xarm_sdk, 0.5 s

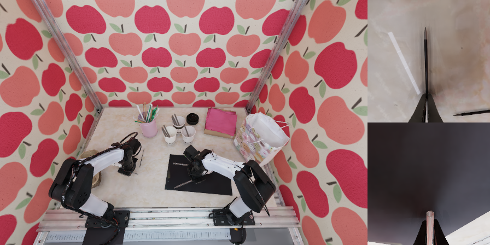R 180 -114 22, -7 17 -98, -93 -37 0, 7. L 232 242 15, 0 11 -99, 95 -31 -3, 2. Camera -114 -48 890, 63 -2 -78, -1 -100 1
right.set_servo_cartesian([179.7, -114.4, 22.4, 179.8, 10.7, -68.0])
right.set_gripper_position(68)
left.set_servo_cartesian([232.5, 241.7, 15.1, -178.1, -6.0, 71.9])
left.set_gripper_position(18)

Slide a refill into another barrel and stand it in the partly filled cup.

right.set_servo_cartesian([198.4, -97.8, 120.9, 200.7, 11.7, -14.5])
right.set_gripper_position(0)
left.set_servo_cartesian([216.9, 187.9, 104.0, -182.6, 11.1, 63.1])
left.set_gripper_position(0)
